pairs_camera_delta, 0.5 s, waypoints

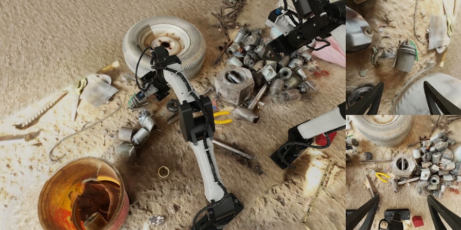R 360 -227 807, -27 14 95, 80 -51 30, 94. L -102 -100 1005, -46 34 82, -64 -77 -5, 78. Camera 895, 0 -53 -85

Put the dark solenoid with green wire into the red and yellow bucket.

R: position x=+0 y=+0 z=+0 | L: position x=-3 y=+9 z=+24 rotation rx=-14.4 ry=-11.1 rz=+14.2 grip=+1
